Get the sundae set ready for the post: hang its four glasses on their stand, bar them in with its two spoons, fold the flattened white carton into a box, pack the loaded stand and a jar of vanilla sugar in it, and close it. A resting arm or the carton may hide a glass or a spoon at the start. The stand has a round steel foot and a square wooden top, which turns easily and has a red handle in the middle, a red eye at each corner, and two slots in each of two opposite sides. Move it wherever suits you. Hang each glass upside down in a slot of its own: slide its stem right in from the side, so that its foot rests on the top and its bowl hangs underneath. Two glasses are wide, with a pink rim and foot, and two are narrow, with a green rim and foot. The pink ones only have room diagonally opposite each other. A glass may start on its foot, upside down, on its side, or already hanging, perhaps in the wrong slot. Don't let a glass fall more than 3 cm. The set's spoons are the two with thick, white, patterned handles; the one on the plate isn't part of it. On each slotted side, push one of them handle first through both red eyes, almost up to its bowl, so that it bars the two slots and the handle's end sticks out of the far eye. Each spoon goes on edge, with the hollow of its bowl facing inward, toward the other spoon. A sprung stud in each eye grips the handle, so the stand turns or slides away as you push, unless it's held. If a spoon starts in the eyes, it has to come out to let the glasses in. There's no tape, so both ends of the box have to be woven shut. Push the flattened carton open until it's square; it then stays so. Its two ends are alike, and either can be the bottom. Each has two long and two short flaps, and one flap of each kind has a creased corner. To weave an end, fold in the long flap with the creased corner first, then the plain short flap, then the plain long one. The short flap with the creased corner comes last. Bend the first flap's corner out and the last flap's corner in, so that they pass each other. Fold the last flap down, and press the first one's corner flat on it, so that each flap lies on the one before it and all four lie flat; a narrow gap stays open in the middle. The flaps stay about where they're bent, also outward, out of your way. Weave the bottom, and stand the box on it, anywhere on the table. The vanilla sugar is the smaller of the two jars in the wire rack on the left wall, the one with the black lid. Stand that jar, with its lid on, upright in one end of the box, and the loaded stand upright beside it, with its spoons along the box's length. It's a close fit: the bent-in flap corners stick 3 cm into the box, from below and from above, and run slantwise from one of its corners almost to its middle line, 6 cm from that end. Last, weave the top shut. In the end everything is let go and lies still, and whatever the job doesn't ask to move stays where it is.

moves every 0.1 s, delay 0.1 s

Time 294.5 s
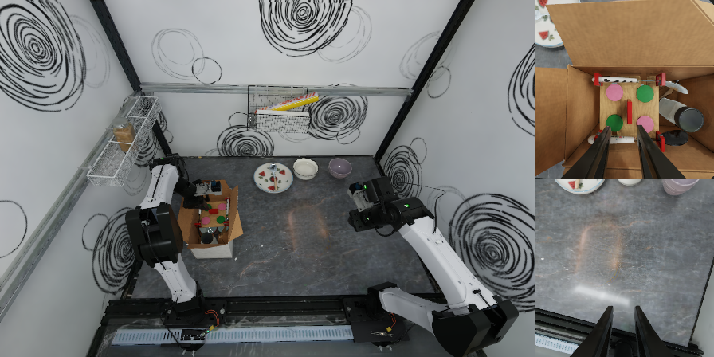C550 R579672346488591539596501528029 L445681370543590512509509401035

L503473482504506507489
L514478475502509510489
L527483467502513516484
L537486462503517521490
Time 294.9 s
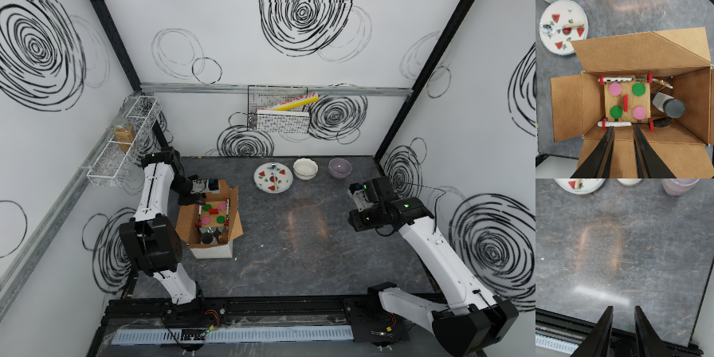C550 R579672346488591539596501528029 L449671365537592515499516401021

L533496462502516523490
L524504467502513523495
L516511474501510523495
L514513478502509523500
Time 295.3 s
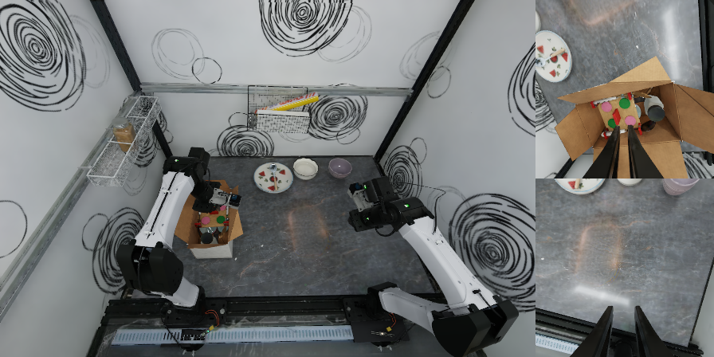C550 R579672346488591539596501528029 L463668352521597513475518405010

L520515475504510525500
L526517471505512526500
L526523472506509523492
L522527477506505520492
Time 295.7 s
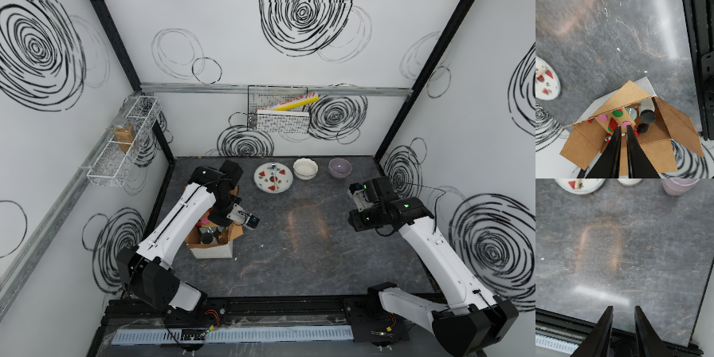C550 R579672346488591539596501528029 L476671341502599514452513413000

L512531491506499514500
L507531504506497509500
L502529514505495505500
L502528518504496503500
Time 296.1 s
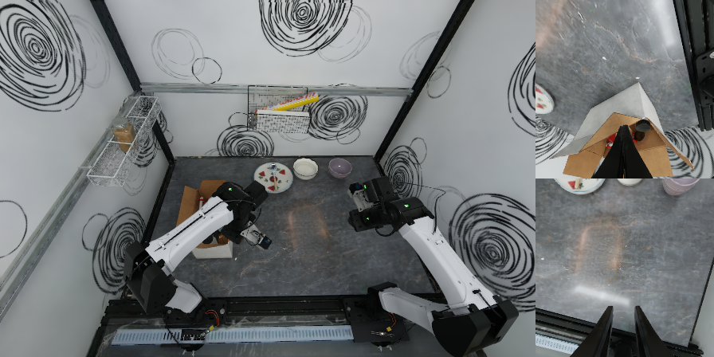C550 R579672346488591539596501528029 L480680337492598516449510415000

L499527518503497503500
L497527517503498502500
L495520514502499502500
L495515511502499502500
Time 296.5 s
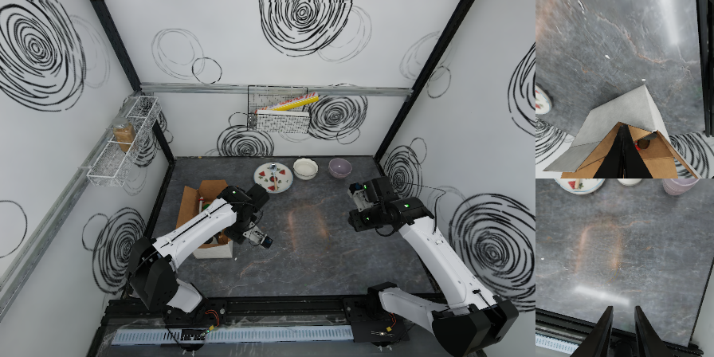C550 R579672346488591539596501528029 L480685339491598517451511414000

L496510509502500503500
L496510507501500503500
L496510507501500503500
L496510507501500503500
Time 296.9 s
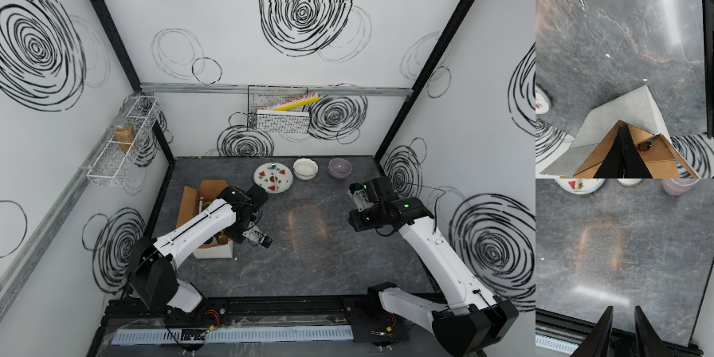C550 R579672346488591539596501528029 L480686340492598518451511414000

L497509506
L498506504
L498503502
hold
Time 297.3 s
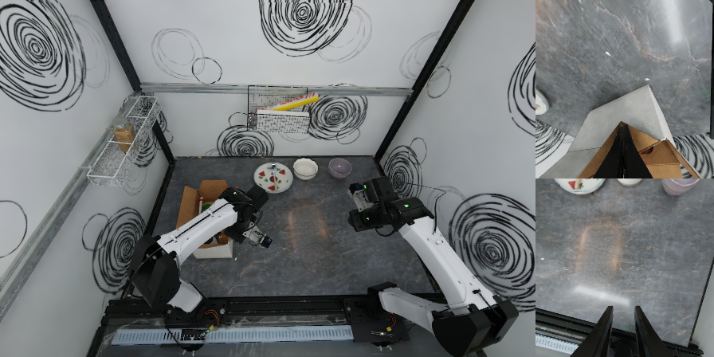C550 R579672346488591539596501528029 L479688341490598518450511414000

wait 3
L503491496
L508482493
L509471491502496498514
L508463489503492495508
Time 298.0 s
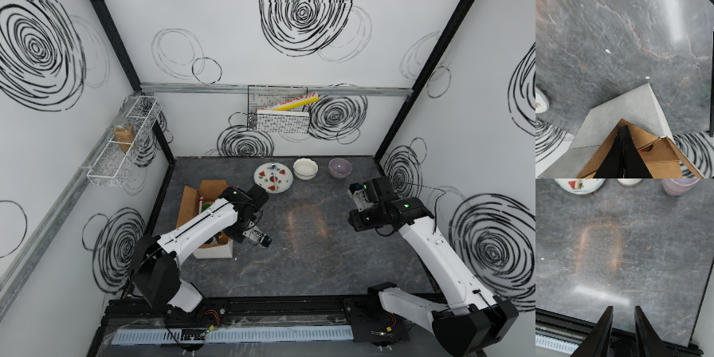C550 R579672346488591539596501528029 L480685342489597520450512414003

L499456485505484490518
L492448482507477485511
L486446478510469481519
L484450477510464479512
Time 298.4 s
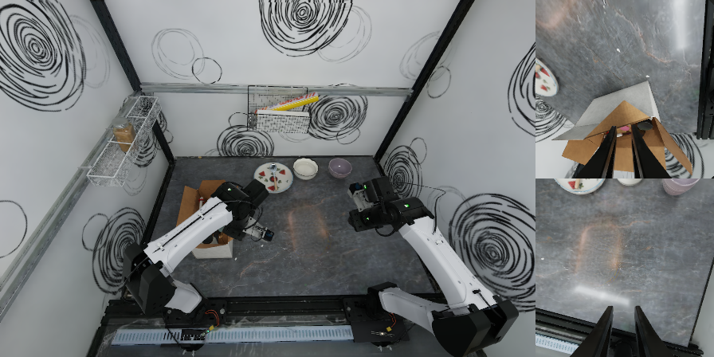C550 R579672346488591539596501528029 L479672339495596527468524408025

L482464477509460478513
L482474478508457478507
L482481481508456477509
L481487481507455478506
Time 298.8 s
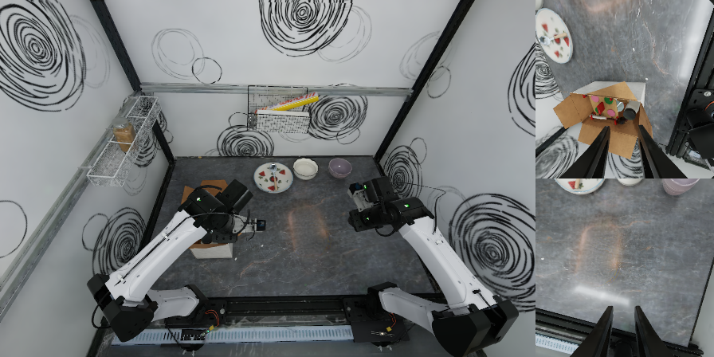C550 R579672346488591539596501528029 L472662332502593537510536407040

L482490481508455478509
L482490482508455477506
L482495482509455477509
L480500483509455477506
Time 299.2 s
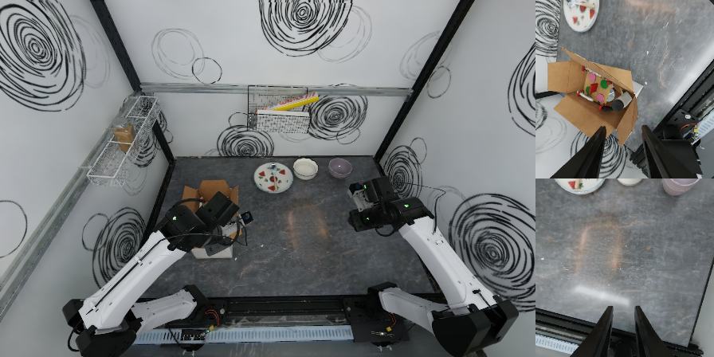C550 R579672346488591539596501528029 L466660326502589546554537424051

L480514485509459479507
L481524487509462481500
L485524491508470484500
L491518496508475486500
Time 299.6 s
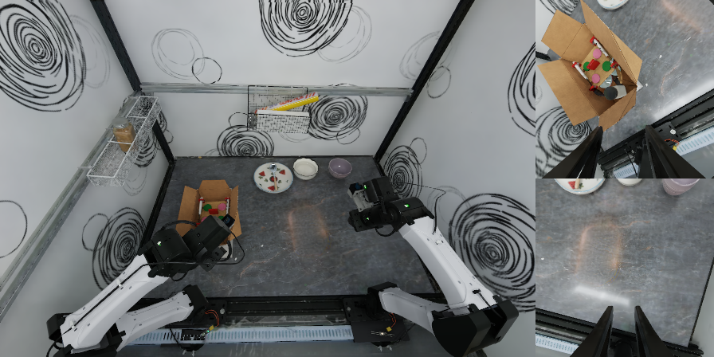C550 R579672346488591539596501528029 L459668319499585552580532449057

L496506502507483489500
L500499504506489491500
L503494504505494493500
L503494503504496494500
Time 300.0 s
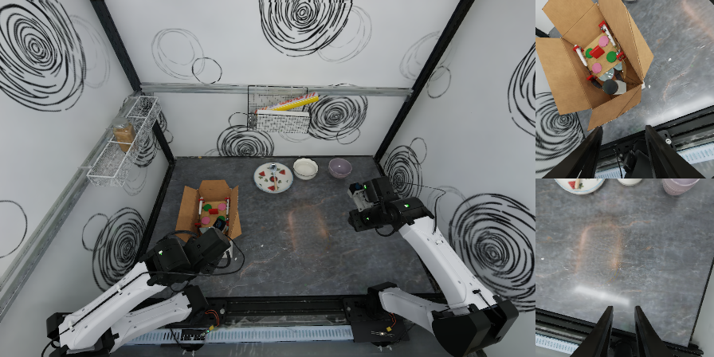C550 R579672346488591539596501528029 L457671319496584554587529461057

L503495502504498495500
L503495502503499496500
L503496502503499497500
L502498501
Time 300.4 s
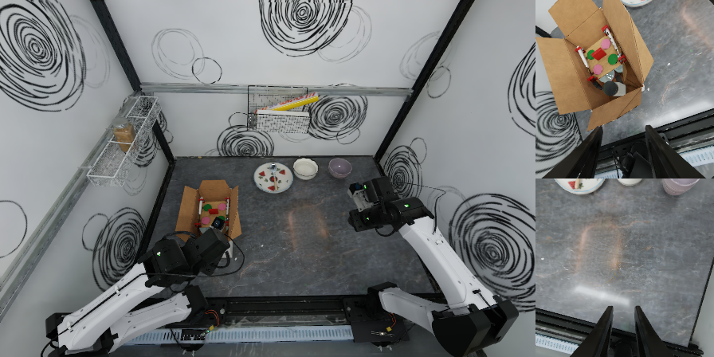C550 R579672346488591539596501528029 L458670319498583556589527464057

L501498501
hold
hold
hold
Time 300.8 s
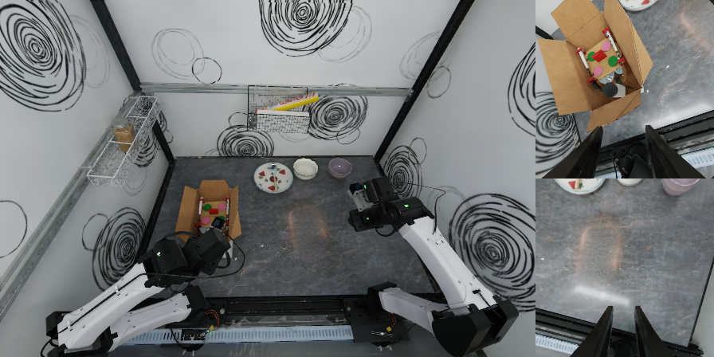C550 R579672346488591539596501528029 L458670320499582557590526464057

L499506505500502501500
L499512510500503502500
L499519514499503502500
L504521514499506501500
L507520514499507500500
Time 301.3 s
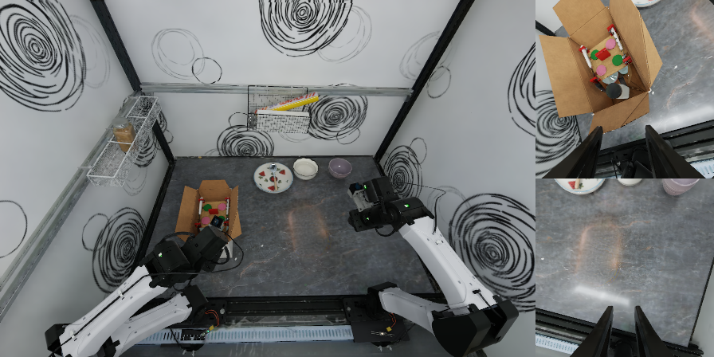C550 R579672346488591539596501528029 L455675323494582557590529468057

L510518514500507499500
L510511510500506498500
L509505506500506498500
L508501503500500495500
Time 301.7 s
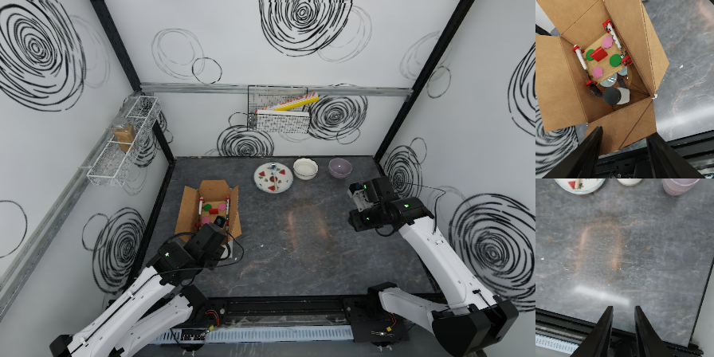C550 R579672346488591539596501528029 L456679326496581558589530465057

L506502501499495492500
L505502501499489489500
L505502501499486486500
L504501503499483485500
